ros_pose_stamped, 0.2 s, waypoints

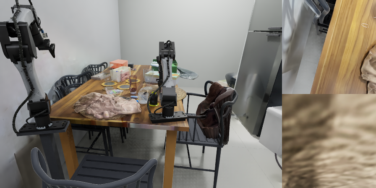R 378 -387 20, -29 7 -96, -19 -98 -1, 33. L 270 347 314, 46 -1 -89, 0 -100 2, 93. Camera -727 -57 451, 92 -14 -37, -15 -99 0
right_pose: {position: {x: 0.3782, y: -0.3868, z: 0.0202}, orientation: {x: -0.985, y: 0.093, z: 0.147, w: 0.020}}
right_gripper: {position: 0.0327}
left_pose: {position: {x: 0.2705, y: 0.3472, z: 0.3138}, orientation: {x: 0.971, y: 0.001, z: 0.238, w: 0.008}}
left_gripper: {position: 0.0932}

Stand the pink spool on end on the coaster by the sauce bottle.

right_pose: {position: {x: 0.3697, y: -0.3792, z: 0.0198}, orientation: {x: -0.979, y: 0.086, z: 0.183, w: 0.017}}
right_gripper: {position: 0.0336}
